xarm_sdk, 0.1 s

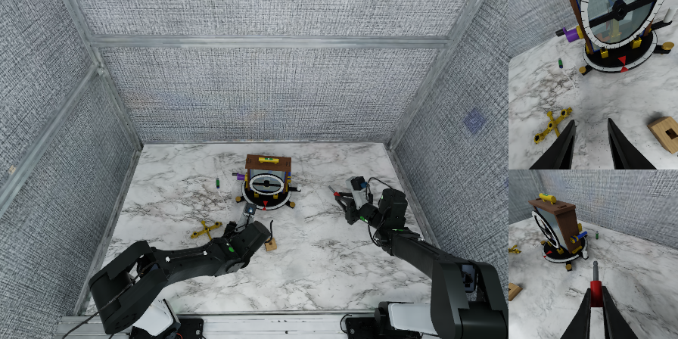R 367 -228 139, 77 53 -37, 56 -83 0, 14. L 291 103 82, 79 4 -61, -17 -94 -28, 44. Camera -119 60 885, 63 0 -78, -1 -100 0
right.set_servo_cartesian([367.0, -228.2, 139.5, -179.8, -68.4, 34.2])
right.set_gripper_position(130)
left.set_servo_cartesian([290.9, 103.2, 81.9, -154.9, -47.9, -29.7])
left.set_gripper_position(393)

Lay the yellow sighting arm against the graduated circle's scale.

right.set_servo_cartesian([367.0, -228.2, 139.5, -179.7, -68.4, 34.1])
right.set_gripper_position(0)
left.set_servo_cartesian([253.4, 145.8, 76.1, -170.9, -48.1, 5.0])
left.set_gripper_position(397)
